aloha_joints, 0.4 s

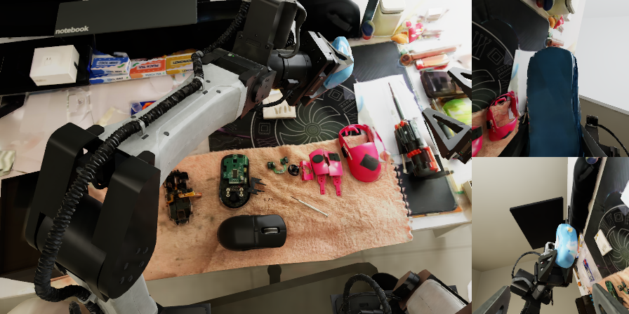R joints -47 69 31 8 -77 70, 292 -280 203, 84 53 -11, -18 9 -98, 80. L joints -34 107 78 -10 31 -69, 378 -144 166, 27 -80 -53, 20 -50 84, 48. Camera 5 12 692, 41 4 -91, -7 -100 -7
[-0.586, 1.868, 1.365, -0.177, 0.549, -1.198, 0.51, -0.819, 1.209, 0.546, 0.131, -1.352, 1.229, 0.85]

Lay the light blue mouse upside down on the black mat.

[-0.663, 1.971, 1.646, -0.598, 0.221, -0.971, 0.47, -0.847, 1.189, 0.519, -0.002, -1.355, 1.168, 0.85]
